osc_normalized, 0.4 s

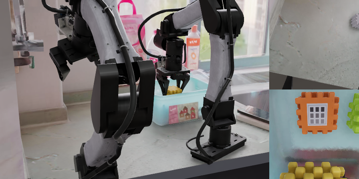R 264 -313 102, 5 -2 -100, -32 -95 0, 54. L 133 172 304, 56 -25 -79, -15 -97 20, 92. Camera -646 738 558, 69 -66 -30, -69 -72 0

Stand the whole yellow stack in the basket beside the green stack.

[0.011, -0.002, -0.199, 0.002, -0.004, -0.009, 0.04, 0.000, 0.000, 0.000, 0.000, 0.000, 0.000, -1.00]
